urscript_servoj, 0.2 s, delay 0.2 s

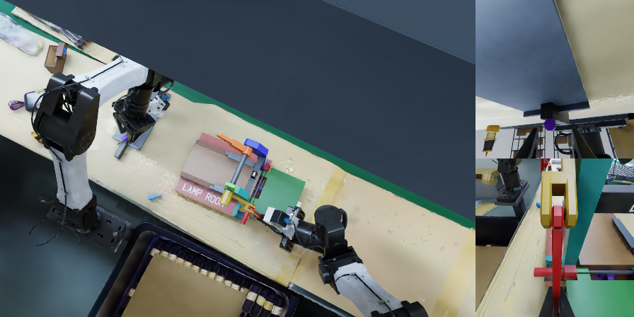R joints 44 102 37 32 -45 -25, 201 -24 78, -6 92 -38, 100 7 0, 5. L joints -2 118 79 -84 -8 17, 244 400 43, -53 16 -83, -35 -94 4, 36. Camera 64 -26 1053, 24 12 -96, 45 -89 0
servoj([0.7693, 1.7740, 0.6416, 0.5569, -0.7776, -0.4332]) # right
rq_move(241) # right
servoj([-0.0402, 2.0556, 1.3835, -1.4650, -0.1396, 0.2884]) # left
rq_move(159) # left

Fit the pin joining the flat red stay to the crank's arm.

rq_move(255) # right
servoj([-0.0325, 2.0296, 1.3371, -1.3959, -0.1531, 0.2930]) # left
rq_move(157) # left
